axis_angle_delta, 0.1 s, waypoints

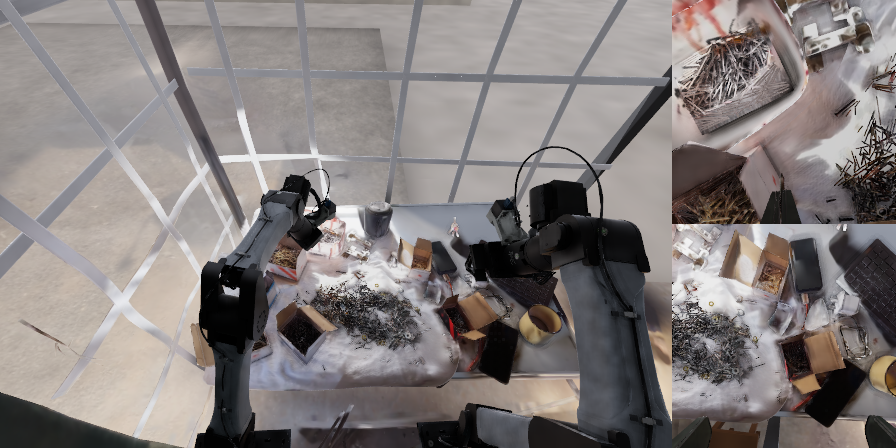R 270 -287 310, 44 2 -90, 3 -100 0, 92. L 478 95 138, 27 -25 -93, -76 -64 -5, 3. Camera -44 48 813, 66 -3 -75, -4 -100 0

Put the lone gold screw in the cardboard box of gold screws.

right position: 0.0 0.0 0.0
left position: 0.6 5.1 -0.4; rotation: -0.11 0.04 0.99 14.1; gripper: 0.0
